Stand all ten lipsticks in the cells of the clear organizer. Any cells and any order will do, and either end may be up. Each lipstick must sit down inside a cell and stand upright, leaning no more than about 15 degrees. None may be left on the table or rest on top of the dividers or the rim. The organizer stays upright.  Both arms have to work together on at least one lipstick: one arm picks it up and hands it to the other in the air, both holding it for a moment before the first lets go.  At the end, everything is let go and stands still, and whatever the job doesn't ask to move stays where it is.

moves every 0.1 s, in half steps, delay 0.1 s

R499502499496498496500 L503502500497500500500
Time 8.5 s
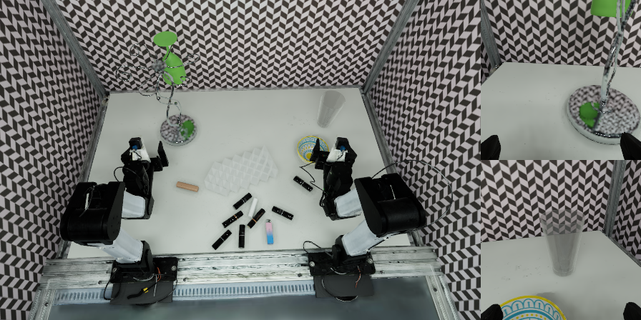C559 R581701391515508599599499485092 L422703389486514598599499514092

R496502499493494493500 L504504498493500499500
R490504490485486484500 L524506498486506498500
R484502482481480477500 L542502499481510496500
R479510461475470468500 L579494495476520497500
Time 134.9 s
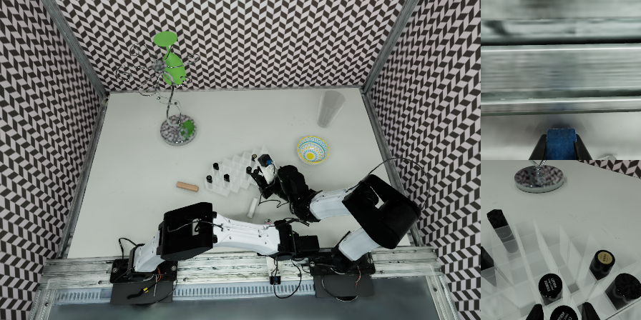C559 R515716371437542566572499569030 L525731316498593537400500496018

R504440498509502508500 L517444514504468455490
R507434498506502505500 L516420526502452436490
R508438500502502504500 L521396539503442421490
R511460502490504493500 L517380555501432408490
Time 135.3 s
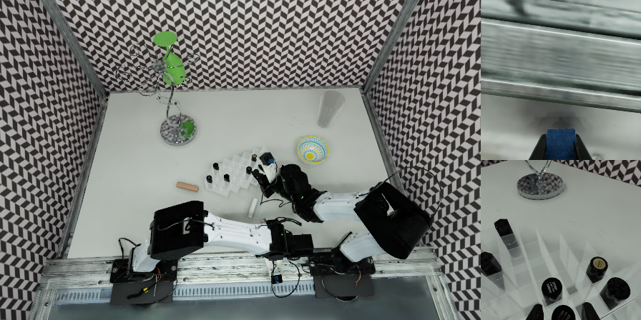C559 R516710370437540567572499569030 L523727317509592538404518479018

R517480502481506485500 L513376562501426402490
R523490499472506477500 L505380565500424401490
R532496495464508471500 L501384566497422401490
R542496487459510467500 L495388567495422400490
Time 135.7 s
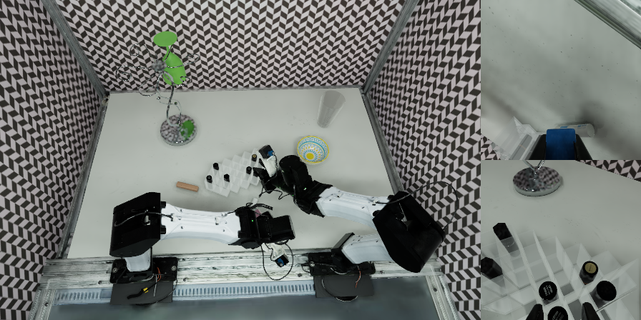C559 R518707371443553563574499568030 L519714325529585544430550448018

R552494480456510465500 L491388568495422397490
R558492470458510466500 L485392568492424394490
R560488465458510469500 L481392570491426393490
R558480461464510474500 L477392569491426390490
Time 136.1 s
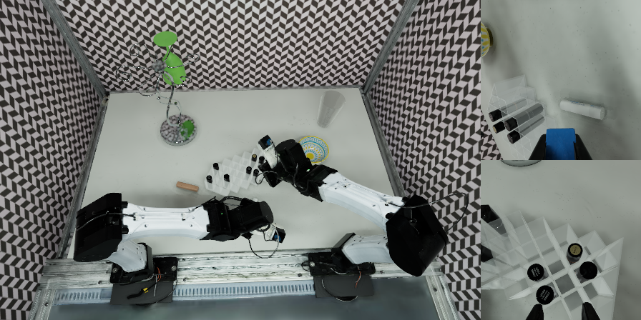C559 R524704370455572553576500565030 L512706333542573553477566428018

R554470463471508478500 L474392569489428389490
R546464466478508485500 L468396566489430386490
R537458472487506491500 L464396565488432384490
R528460479493506496500 L458398562489434383490
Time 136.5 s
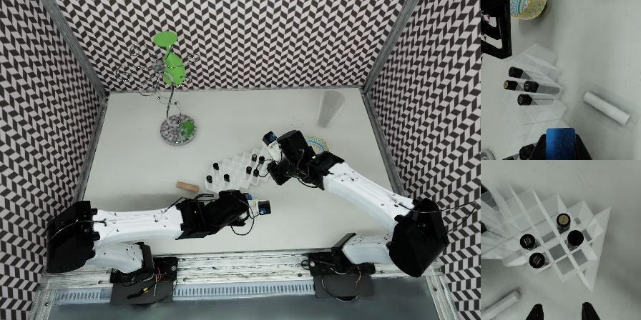C559 R530700366464583544578501563030 L504700341549558565530558424018

R521464487 L454398561490436381490
R512472493 L447406557493440384490
R508476497 L442412553496444387490
R504476501506504505500 L445422547498450397490
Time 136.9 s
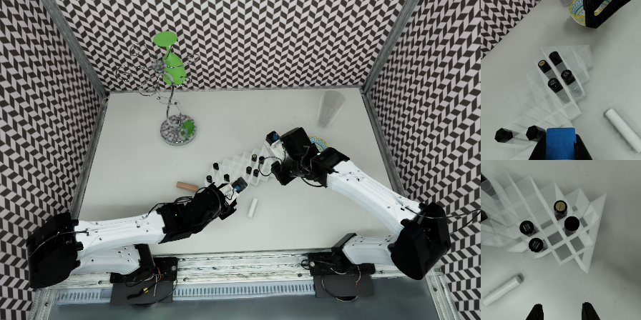C559 R532699364467585541578501562030 L495697348549542576572530437018

R502474504506504505500 L448426544501454405490
R502472504507504507500 L456436541505460422490
R502474504507504507500 L462446538506464435490
R500474506507504507500 L474456531507472452490
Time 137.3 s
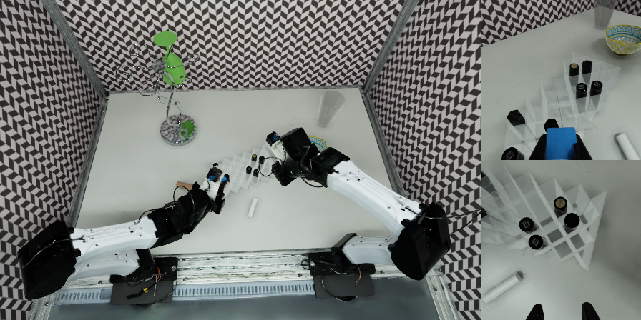C559 R532699364467585541578501562030 L487697353544532584588503453018

R500474506507504507500 L482464525507480466490
R500474506507504507500 L491464519509486476490
R500476506506504505500 L492460514511490477490
R500476506507504507500 L495456511512492478490
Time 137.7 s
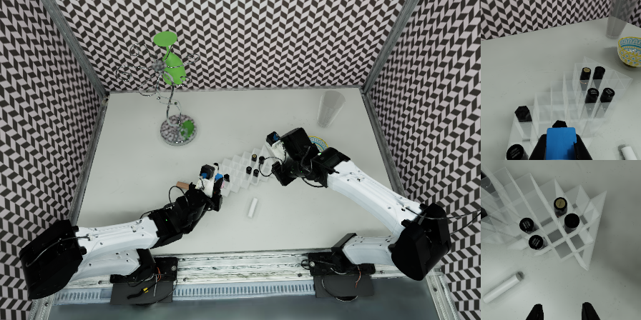C559 R532698364467585541578501562030 L486698355541531586591497458018

R500474506507504507500 L495454511512492481490
R500474506507504507500 L498454511512492481490
R500474506507504507500 L498454511511494483490
R500474506507504507500 L498454511511494483490
R500476506507504507500 L498454511511494483490
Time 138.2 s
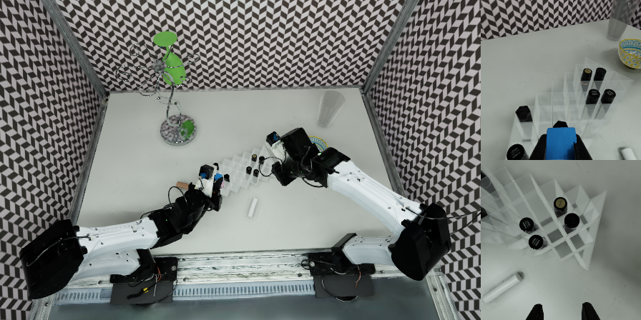C559 R532698364467585541578501562030 L485698355540531586591496459018

R500478506506504505500 L499454510511494483490
R500484506504502504500 L499456510511494483490
R497490506 L499456510512494484490
R497490506 L499454510512494484490
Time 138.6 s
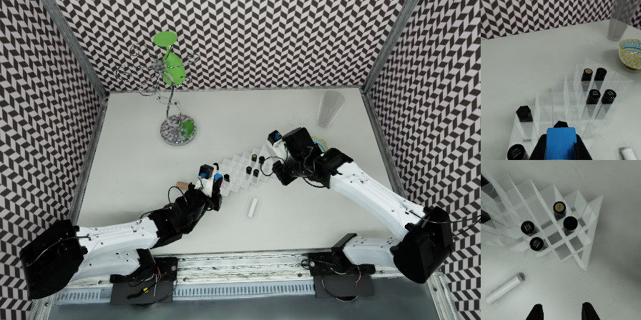C559 R533696364466584542579501561030 L485698355540531586591496459018

R497490506 L499454510512494484490
R497490506 L499454510512494484490
R497490506 L499454510512494484490
R499490504 L499456510512494484490
R499490504 L500458508511496485490
R499492504 L500464506509496487490
R497492503 L499470504508498488490
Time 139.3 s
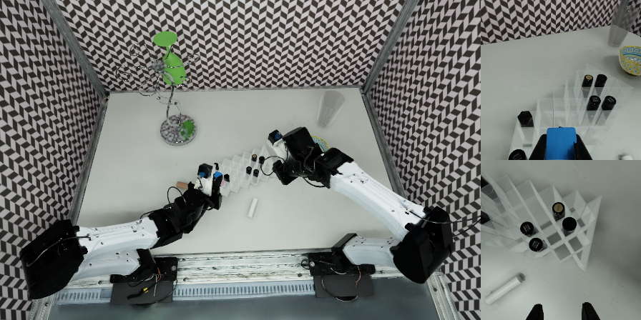C559 R533696364466584543579501561030 L485696356540528588592494460018

R497492503 L499472504507498490490
R497492503 L500474503505498491490
R497492503 L500476503505498491490
R497492503 L500476503505498491490
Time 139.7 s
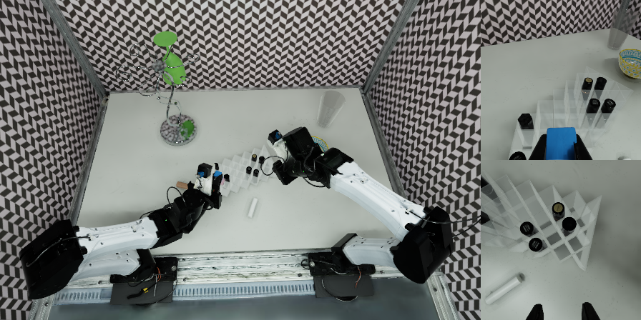C559 R533696364466584543579501561030 L485695356540527588592494461018

R497494503 L500476503505498491490
R497494503 L500476503505500491490
R499496501 L500476503505500491490
R499496501 L500478503504500493490
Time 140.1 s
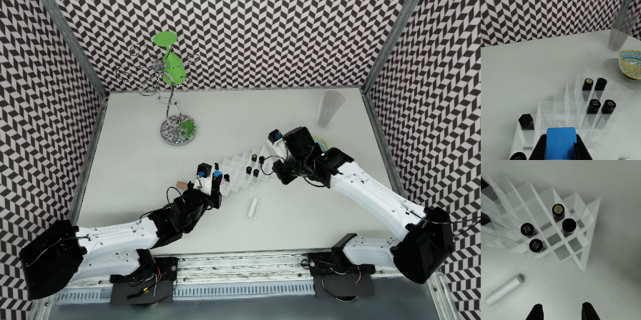C559 R533696364465583543579501561030 L485694356540526588592493461018

L500482503504500493490
L501486501503500494490
L501486501503500494490
L506490503
L509494503501502496490
L511498502
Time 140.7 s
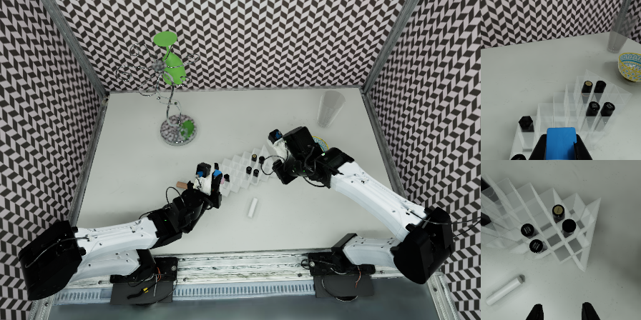C559 R533695364465583543579501561030 L485694356540525588592493461018

L513502504
L516502507
L514498505503502494490
L514498505503502494490
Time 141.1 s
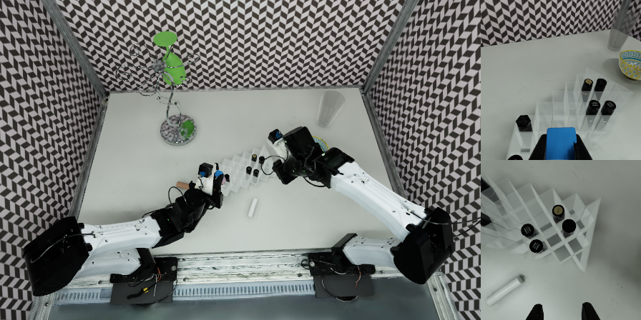C559 R533695364465583543579501561030 L486696357539526588592494461018

L514498505503502494490
L513502504501502496490
L511506502499502499490
L507506501
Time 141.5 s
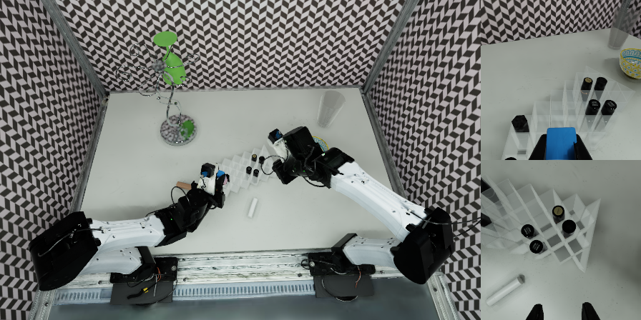C559 R532695364465583544579501561030 L487698357539527588592494461018

L506508500499502501490
L506510500497502503490
L506512500
L506514500497502503490
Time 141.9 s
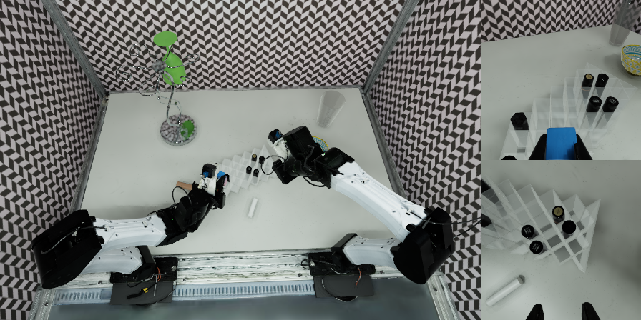C559 R532695364465583544579501561030 L487699358539528588592495461018

L506516500496502504490
L507514498
L508510500
L509508503
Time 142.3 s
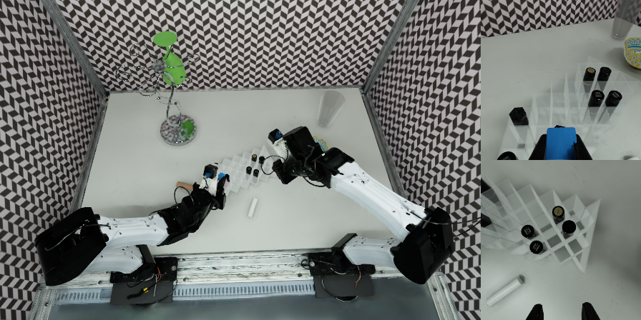C559 R532695364465583544579501561030 L487702358538531587592497461018

L509506503
L510506504500502497490
L511508502
L510510504499502499490
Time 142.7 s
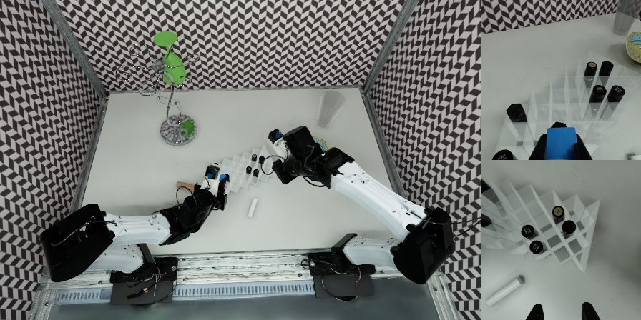C559 R532695364465583544579501561030 L488705358538532587592498461018

L511510502
L510510501500502500490
L511508502
L510508501500502500490
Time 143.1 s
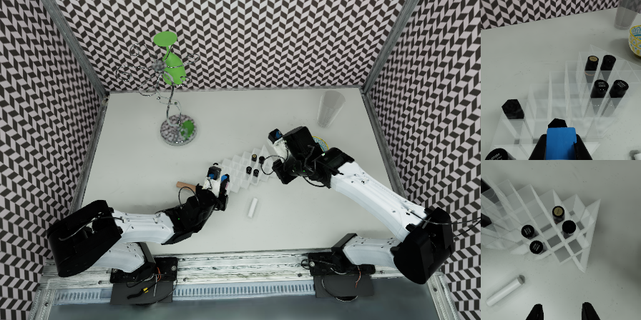C559 R532695364465583544579501561030 L489707358537534586592499461018

L509508503
L506508503500502500490
L506510503499502501490
L507512501
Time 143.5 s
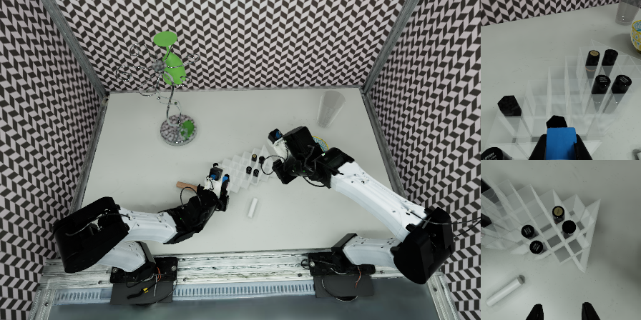C559 R532695364465583544579501561030 L489709358537535586592500461018

L507512501500502503490
L507514501500504506490
L507510501
L506508503502502504490
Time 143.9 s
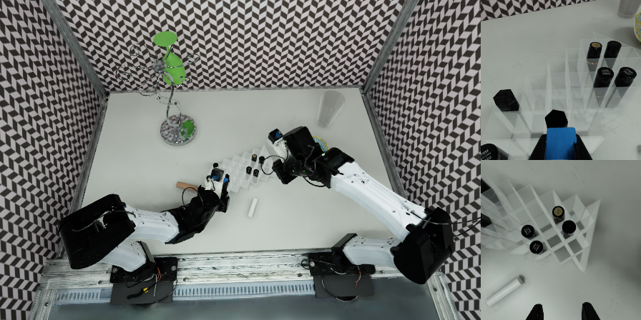C559 R532695364465583544579501561030 L489712358536537586592501461018

L504506501500500503490
L503506500499500501490
hold
hold
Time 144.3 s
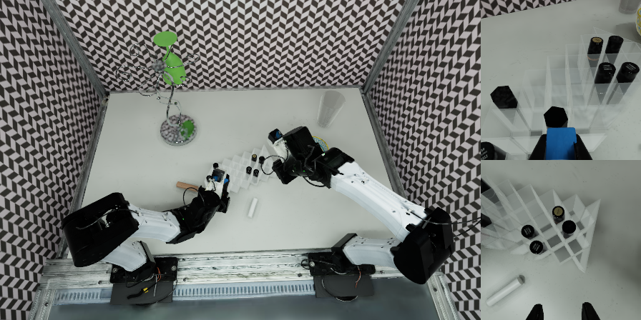C559 R532695364465583544579501561030 L489713358536538585592502461018

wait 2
R500498500504496496500 L501502501500500500514
R500492500508490491500 L501500501500500500511
R498490496515476484500 L501500501500500500508
R496486493522464474500
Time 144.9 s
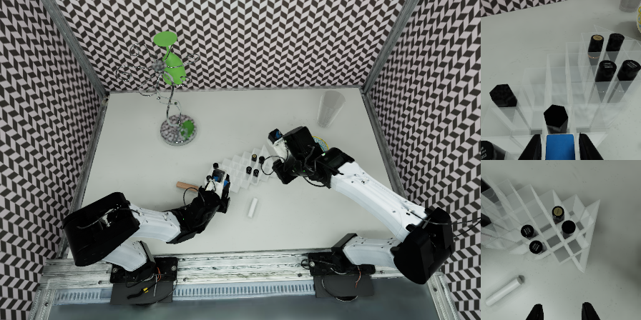C559 R533695365465583544578499563030 L489714358535538585592502461029

R488492483526448464500
R482498478528436455500
R478510468528426447500 L501488501501500496500
R478516463528420441500 L501480501503500494500
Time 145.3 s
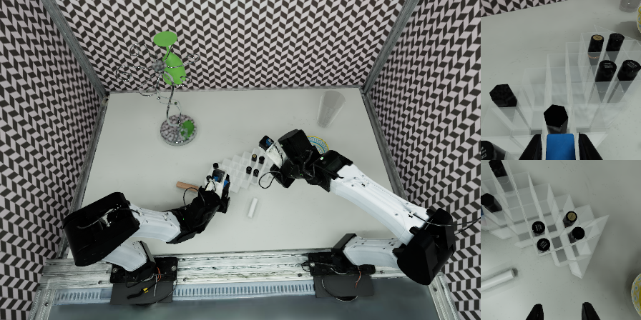C559 R529693362466582546556478580030 L489714358535538585592502461029

R477526460526418437500 L500460500504502493500
R480534460526416434500 L499440499507506490500
R482546461523416431504 L493430499504508493500
R485552461522416430500 L489434498500510497500
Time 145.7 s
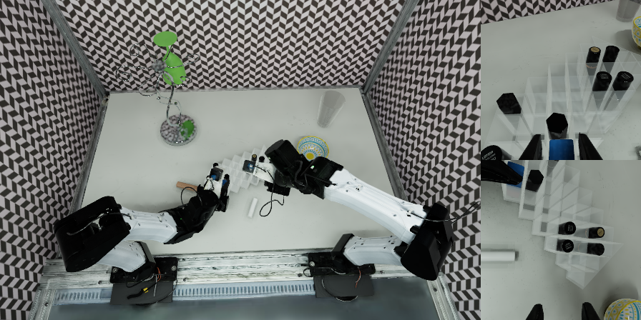C559 R522695356469584544511457590031 L488706359538533586592498461029

R487558461520418429500 L474456495490514510500
R490560461519418427500 L460476490482516522500
R493564461516418427500 L443494488473516532500
R496566461515418426500 L434502482466516536500
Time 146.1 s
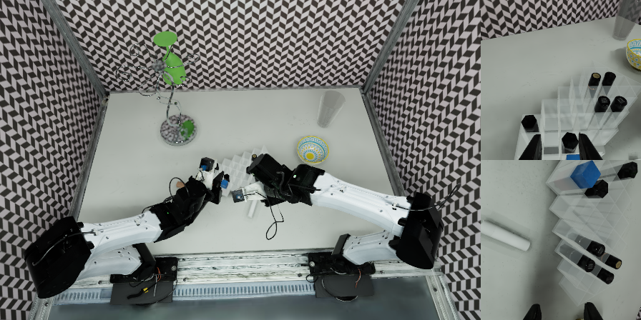C559 R517702350477588542462453579033 L482696360539536585591498459029

R499566463512422429500 L432520485455514540500
R500566465509426432500 L433536487446512543500
R500562470506436438500 L437554488436510542500
R503558473504444443500 L440562485429508538500
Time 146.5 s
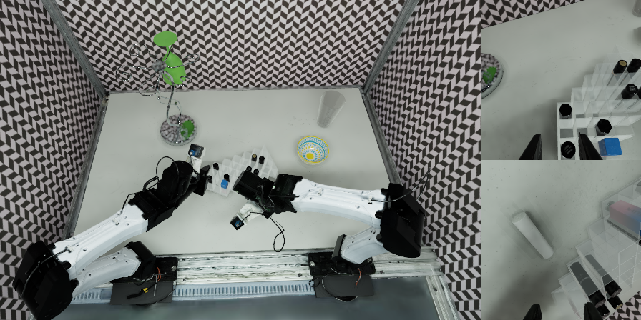C559 R513711344488591540424466556033 L471694364530556577592505461029

R505556477500456450500 L441548475434506529500
R509554481499466455500 L444526466441506519500
R512546487497478465500 L452502461458506510500
R515540490496484469500 L461488463469504504500
